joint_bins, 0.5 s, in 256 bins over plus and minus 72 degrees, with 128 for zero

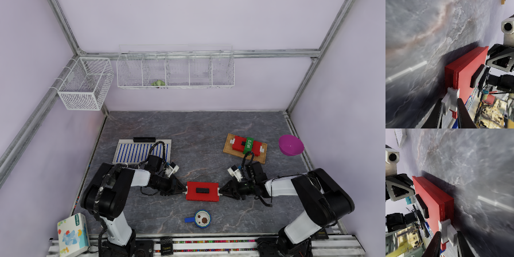R joints 21 94 26 9 -49 39, 220 -87 25, 6 83 -56, -4 -55 -83, 19. L joints -16 100 37 -9 53 -22, 233 93 25, -5 -82 -57, -4 -57 82, 18. Camera -118 63 894, 64 -2 -77, -2 -100 1

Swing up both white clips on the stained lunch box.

136 121 140 92 151 127 0 119 121 136 106 104 124 0
